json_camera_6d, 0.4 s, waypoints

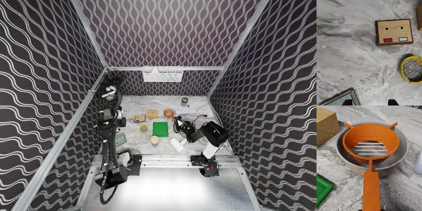R 175 162 938, -46 -38 80, 87 -39 31, 16. L -282 126 745, 2 7 100, 100 0 -2, 36. Camera 887, -1 -63 -78
{"right": {"position": [0.175, 0.162, 0.938], "rotation": [-0.197, -0.835, -0.514, 0.867, -0.393, 0.307], "gripper": 0.016}, "left": {"position": [-0.282, 0.126, 0.745], "rotation": [0.002, -0.998, 0.068, 1.000, 0.000, -0.021], "gripper": 0.036}}

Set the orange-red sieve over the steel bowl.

{"right": {"position": [0.176, 0.161, 0.938], "rotation": [-0.196, -0.838, -0.510, 0.873, -0.386, 0.299], "gripper": 0.045}, "left": {"position": [-0.262, 0.144, 0.743], "rotation": [-0.068, -0.985, 0.160, 0.998, -0.069, -0.001], "gripper": 0.046}}
